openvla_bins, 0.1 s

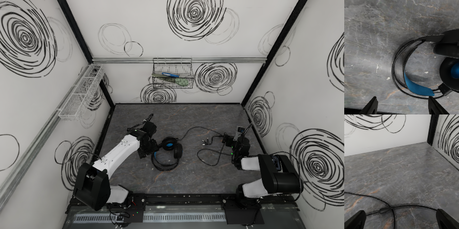R 397 136 931, 14 -48 87, 98 19 -5, 92. L -125 222 826, 12 53 84, 91 -40 12, 65. Camera 899, 0 -65 -76

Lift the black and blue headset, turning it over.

128 128 128 128 128 128 255 128 128 129 129 128 128 178
